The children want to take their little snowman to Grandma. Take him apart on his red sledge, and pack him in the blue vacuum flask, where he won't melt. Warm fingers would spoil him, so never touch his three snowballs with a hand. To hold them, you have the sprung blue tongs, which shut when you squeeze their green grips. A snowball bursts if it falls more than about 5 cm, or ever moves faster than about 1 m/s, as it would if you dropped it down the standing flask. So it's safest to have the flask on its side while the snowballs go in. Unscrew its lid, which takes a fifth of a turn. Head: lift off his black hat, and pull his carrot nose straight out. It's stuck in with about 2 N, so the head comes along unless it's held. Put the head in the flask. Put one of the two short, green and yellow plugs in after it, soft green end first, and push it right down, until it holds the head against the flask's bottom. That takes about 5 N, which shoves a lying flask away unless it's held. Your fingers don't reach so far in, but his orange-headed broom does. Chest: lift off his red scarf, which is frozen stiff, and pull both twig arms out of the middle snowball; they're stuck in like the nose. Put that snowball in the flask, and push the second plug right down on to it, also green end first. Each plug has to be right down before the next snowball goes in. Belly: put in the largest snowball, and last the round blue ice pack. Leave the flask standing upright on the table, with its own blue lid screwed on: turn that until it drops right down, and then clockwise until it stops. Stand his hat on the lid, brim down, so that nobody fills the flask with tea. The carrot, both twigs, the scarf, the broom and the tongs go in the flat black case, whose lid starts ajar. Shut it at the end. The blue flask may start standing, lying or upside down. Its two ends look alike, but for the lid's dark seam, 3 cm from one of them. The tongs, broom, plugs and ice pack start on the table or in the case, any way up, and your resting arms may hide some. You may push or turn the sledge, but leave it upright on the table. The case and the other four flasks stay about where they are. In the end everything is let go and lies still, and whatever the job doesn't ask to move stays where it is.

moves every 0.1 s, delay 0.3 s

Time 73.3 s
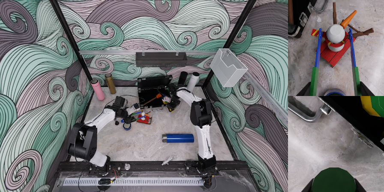C550 R556708387507600498577496564050 L481694361555580525543499410060

R470502488501532501490
R470501488501532502490
R472501490501530502490
R474501492501527501490
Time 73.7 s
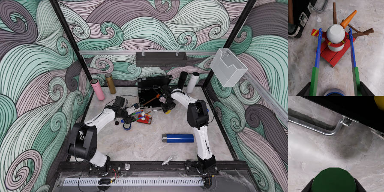C550 R546709383507600496591495541050 L481694361555580525543499410060

R483501496501520501490
R488505499501516501490
R492510501501512500490
R493513502501510500490
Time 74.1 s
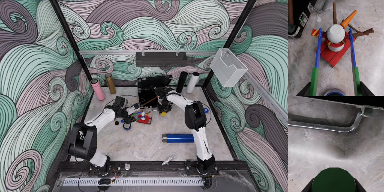C550 R538709379505600495598496518050 L481694361555580525543499410060

R495513501501507500490
R497515501500505499490
R498516502500503499490
R498516503
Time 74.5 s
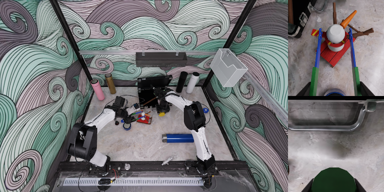C550 R536710378504600495600496509050 L481694361555580525543499410060

R499519502
R500521501
R500519501
R499516501
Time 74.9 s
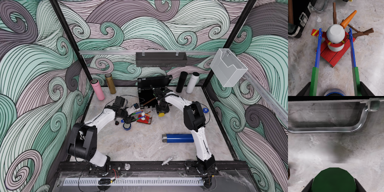C550 R536711379503600496600497508050 L481694361555580525543499410060

R499514501
R500514501
R500514500
R500514500
